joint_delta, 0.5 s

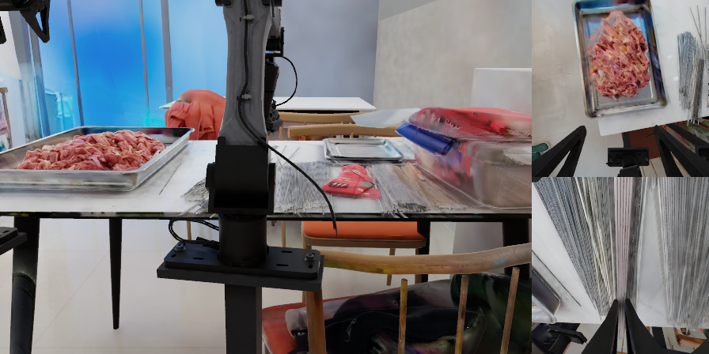R joints 6 110 84 -61 -10 17, 361 -157 63, 1 20 -98, -19 -96 -19, 10. L joints 12 77 100 -85 7 11, 278 268 305, 47 -2 -88, -2 -100 1, 92. Camera -524 -353 262, 95 17 -26, 18 -98 0

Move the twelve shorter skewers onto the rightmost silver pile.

R500492502497501495490
